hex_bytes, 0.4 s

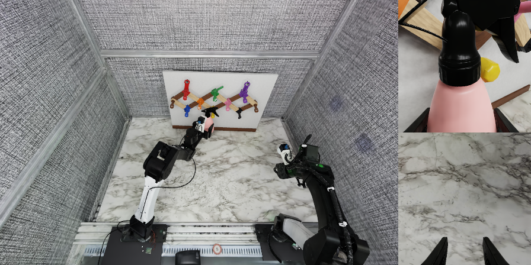R 395 734 373, -9 87 48, 98 0 17, 42. L 48 730 676, 50 -3 87, 87 2 -50, 71. Camera 886, 0 77 64, 100 0 0

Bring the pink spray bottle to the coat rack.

8008008008008008008CA7F97C387280080080050B
